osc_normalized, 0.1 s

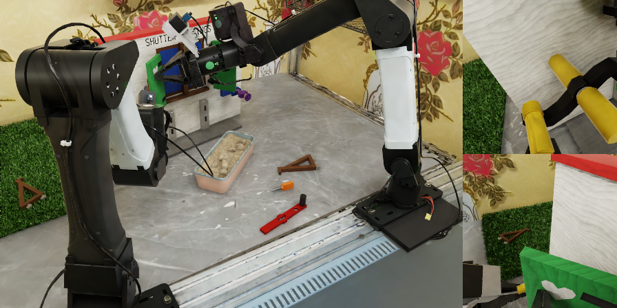R 398 68 232, 34 91 -25, 94 -35 0, 0. L 387 148 102, 96 -6 -27, -14 -94 -30, 10. Camera -355 291 545, 73 -39 -56, -47 -88 0

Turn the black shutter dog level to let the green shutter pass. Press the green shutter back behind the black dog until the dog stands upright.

[0.016, 0.021, 0.001, 0.000, 0.000, 0.000, 1.00, 0.004, -0.009, 0.003, -0.001, -0.008, -0.023, 0.80]
